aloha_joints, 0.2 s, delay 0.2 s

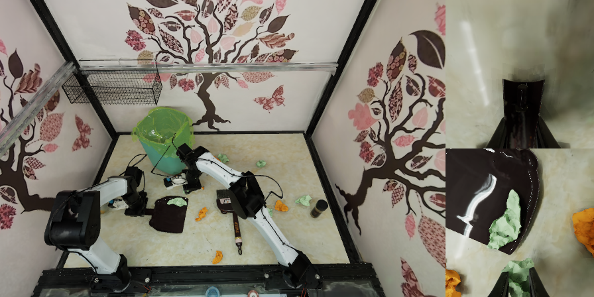R joints 44 146 135 -69 -20 -64, 342 102 58, -13 35 -93, 94 33 -1, 22. L joints -2 96 50 -42 1 -88, 264 299 14, 1 0 -100, 100 -6 1, 29. Camera -127 -53 901, 65 -1 -76, -2 -100 0
[-0.027, 1.678, 0.867, -0.737, 0.018, -1.534, 0.31, 0.766, 2.554, 2.351, -1.201, -0.350, -1.116, 0.24]

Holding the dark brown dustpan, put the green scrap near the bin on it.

[-0.027, 1.678, 0.867, -0.738, 0.018, -1.534, 0.00, 0.763, 2.529, 2.354, -1.232, -0.343, -1.117, 0.00]
